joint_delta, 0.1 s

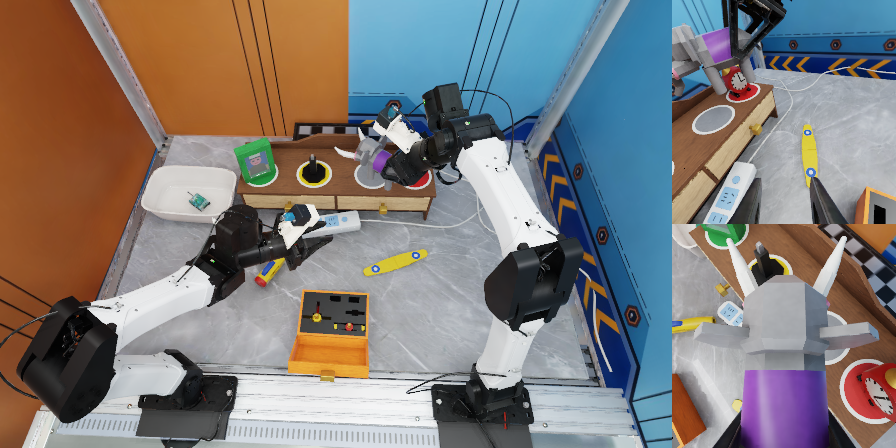R joints 16 108 111 -62 -22 -28, 424 -113 257, 36 50 -79, 78 -62 -4, 47. L joints -33 73 36 23 29 16, 285 27 213, 45 -86 -25, -89 -43 -14, 34. Camera -134 -26 905, 54 4 -84, 4 -100 -2

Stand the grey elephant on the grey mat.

R553537546527655658454 L499496492489499504499
